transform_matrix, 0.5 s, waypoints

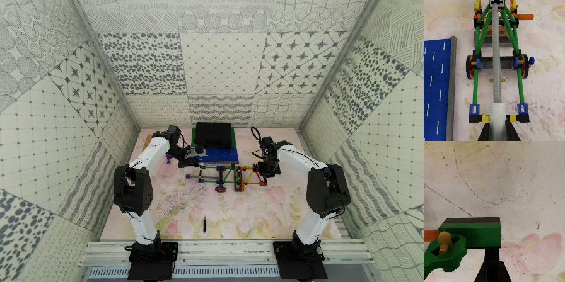R 326 -222 80, 2 0 -100, -5 -100 0, 10. L 347 127 170, -4 -70 -71, -100 6 0, 15. Camera -99 53 877, 64 0 -77, -1 -100 -1
right matrix: 0.999 -0.050 0.019 0.326 -0.050 -0.999 -0.005 -0.222 0.019 0.004 -1.000 0.080; gripper: 0.010
left matrix: -0.038 -0.998 -0.042 0.347 -0.711 0.057 -0.701 0.127 0.702 0.003 -0.712 0.170; gripper: 0.015

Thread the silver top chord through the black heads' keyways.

right matrix: 0.999 -0.052 0.016 0.325 -0.052 -0.999 -0.004 -0.222 0.016 0.003 -1.000 0.080; gripper: 0.000
left matrix: -0.035 -0.998 -0.047 0.341 -0.695 0.058 -0.717 0.115 0.718 0.007 -0.696 0.173; gripper: 0.000
